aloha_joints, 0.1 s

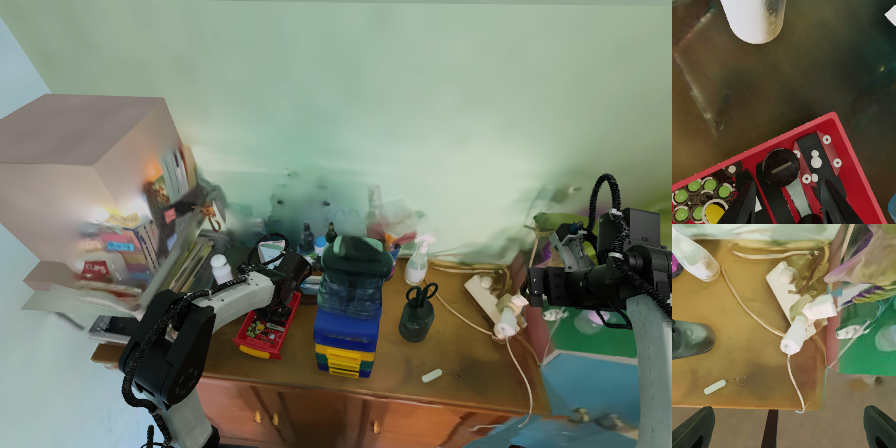R joints -13 77 98 -84 -5 -12, 275 -360 301, 46 -2 -89, -1 -100 1, 94. L joints -22 101 63 -38 -30 -75, 361 251 58, 39 38 -84, 81 -58 11, 42. Camera -88 29 831, 70 5 -71, 7 -100 0
[-0.391, 1.768, 1.107, -0.660, -0.528, -1.309, 0.44, -0.230, 1.351, 1.719, -1.465, -0.090, -0.201, 1.00]

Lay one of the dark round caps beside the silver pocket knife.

[-0.395, 1.772, 1.091, -0.632, -0.559, -1.324, 0.45, -0.230, 1.351, 1.719, -1.465, -0.090, -0.201, 1.00]
